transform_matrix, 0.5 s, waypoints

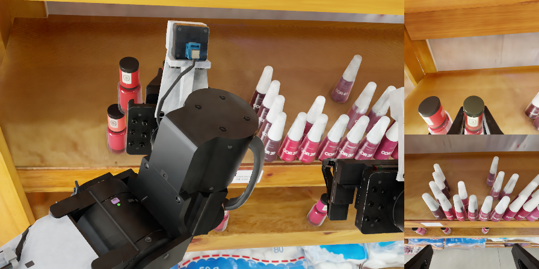R 276 -270 307, 84 2 -54, 1 -100 -1, 94. L 374 -47 347, 99 3 -12, 2 -100 -6, 21. Camera 0 -7 704, 63 -15 -77, -10 -99 11
right matrix: 0.535 0.014 0.845 0.276 -0.003 -1.000 0.018 -0.270 0.845 -0.012 -0.535 0.307; gripper: 0.094
left matrix: 0.121 0.024 0.992 0.374 -0.055 -0.998 0.031 -0.047 0.991 -0.058 -0.119 0.347; gripper: 0.021

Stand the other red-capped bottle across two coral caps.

right gripper: 0.095
left matrix: 0.082 -0.001 0.997 0.374 -0.022 -1.000 0.001 -0.038 0.996 -0.022 -0.082 0.360; gripper: 0.015
